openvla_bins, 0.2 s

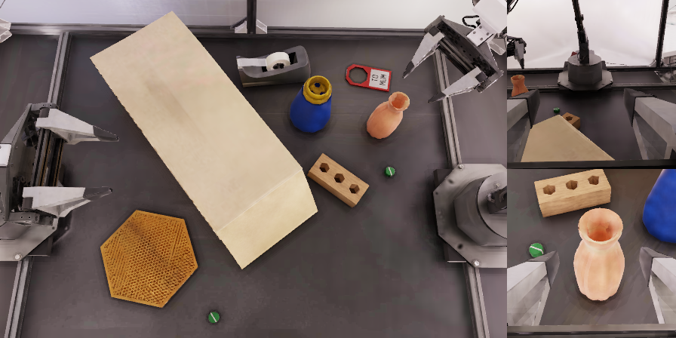R 315 -160 716, -72 64 26, -60 -77 23, 60. L -184 -7 479, 100 0 -5, -2 96 -29, 61. Camera 773, 1 -30 -95

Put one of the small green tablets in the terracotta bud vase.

127 129 121 138 128 117 150 128 128 128 128 128 128 255
